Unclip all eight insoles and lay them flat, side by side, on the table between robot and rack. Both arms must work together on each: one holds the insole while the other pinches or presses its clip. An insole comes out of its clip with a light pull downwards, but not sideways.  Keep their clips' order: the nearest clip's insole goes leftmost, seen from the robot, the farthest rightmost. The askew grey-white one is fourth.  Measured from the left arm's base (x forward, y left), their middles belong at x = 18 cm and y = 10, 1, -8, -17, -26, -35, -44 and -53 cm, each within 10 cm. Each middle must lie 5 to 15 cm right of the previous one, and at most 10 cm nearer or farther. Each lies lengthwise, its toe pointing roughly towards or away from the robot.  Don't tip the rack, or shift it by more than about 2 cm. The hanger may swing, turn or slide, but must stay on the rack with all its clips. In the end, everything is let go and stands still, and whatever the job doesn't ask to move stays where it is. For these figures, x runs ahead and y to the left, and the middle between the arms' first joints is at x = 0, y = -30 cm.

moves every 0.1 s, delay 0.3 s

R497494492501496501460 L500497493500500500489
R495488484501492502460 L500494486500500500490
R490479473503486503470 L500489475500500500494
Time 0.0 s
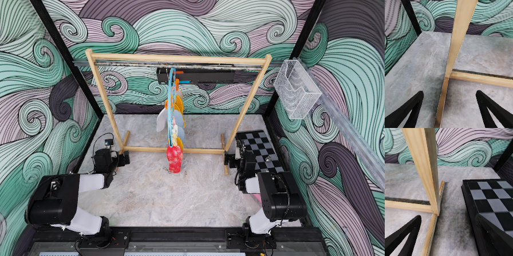C549 R555696382492538592600498510092 L400699380489550586599498514093

R487472468504482503490 L500484469
R485478470502482503495 L500487471
R477483473500480503500 L509492470499503500500
R470487475499477504500 L518497467497506500500
R473492479498480503500 L520500471497507500500
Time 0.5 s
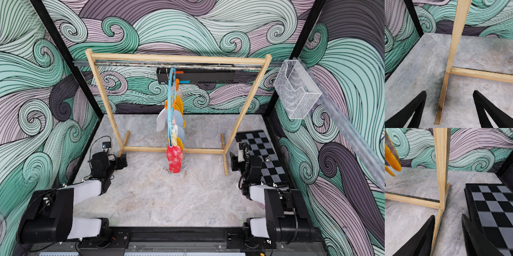C549 R554687375481532593598500520044 L400694373489548587599498513082

R470488482499480504500 L528499476498510500500
R467484485500479504500 L534503479497511500500
R470482488501481503500 L532505481497511500500
R467474492503480503500 L533503483498511500500
R463471492504478504500 L533503485499510500500
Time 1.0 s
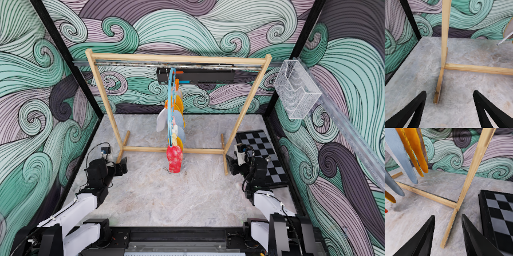C549 R545681367459529586591504542044 L407689364496546589600499506082

R467473493504481504500 L531503487499509500500
R465472493504480504500 L532503488500508501500
R463472494504479504500 L532501489502507501500
R466474496504481504500 L527501490502506501500
R465474496503481504500 L528499491504504500500
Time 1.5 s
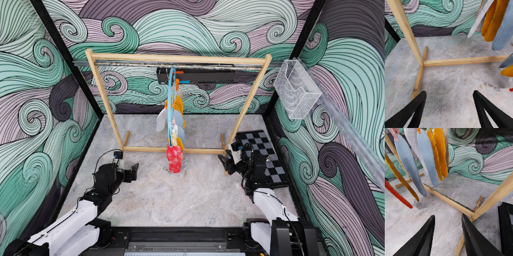C549 R534674364439525576579507561044 L423689358513546588599499487082

R463474495503480504500 L529495493507502500500
R467474496504482504500 L527495494507501500500
R467473496504481505500 L527494495508498499500
R466472496504480505500 L527492496510495499500
R468473496504482505500 L525492496510494498500
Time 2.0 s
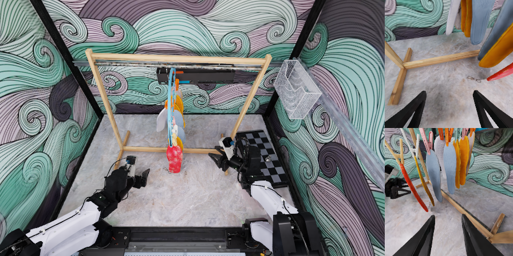C549 R520666363422519560562507578044 L439691353524545586596501472082

R467470496505481505500 L525490497512491497500
R465470495505480506500 L525487498515487496500
R469473496504482505500 L523486499514488496500
R469472495504481505500 L526481502516487494500
R470472494504481505500 L528475505517485491500
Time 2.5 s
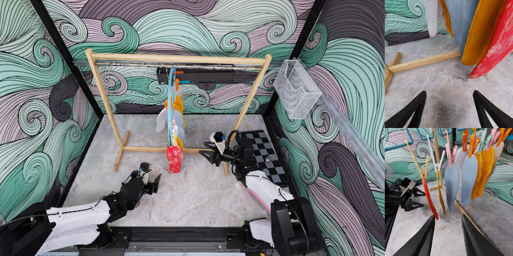C549 R508659362410513541543507590044 L452694348525541588595508470082

R471474495504482505500 L529478503515487492500
R474478495503483504500 L525480505513488492500
R479481495503484504500 L518482508512489493500
R482482495502486504500 L516486508510490494500
R485485495502488503500 L514489506508492496500
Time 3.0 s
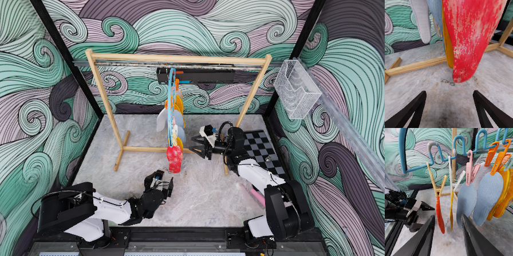C549 R496651362402507521521504598044 L466694346518529594596513477082

R487487495502490503500 L512489504506494497500
R490488497502491502500 L509490504505495498500
R491490498501492502500 L508493504504496499500
R492490498501493502500 L508496504503497500500
R491490498501493502500 L509497504503497500500
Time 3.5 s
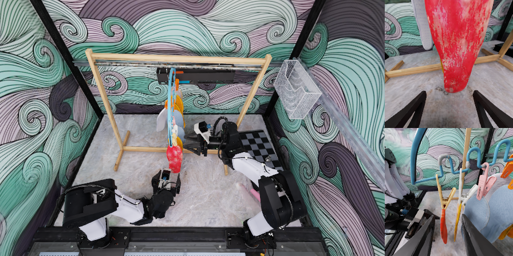C549 R490647360400503506506502600044 L472691348512519597599510486082

R491491498501493501500 L509497504503497500500
R493491499500494501500 L507497503503497501500
R496494499500496501500 L504496501502498501500
R497496499 L502496501
R498497500 L501497500
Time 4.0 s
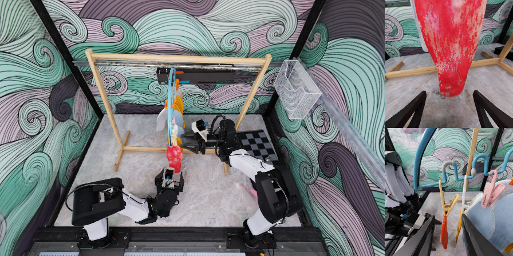C549 R487645360400501499499500600044 L475691350510517598599509489082

R498497500 L501497501
R498498500 L501497501
R498498500 L501497501
R498498501 L501497500
R498498501 L501497500
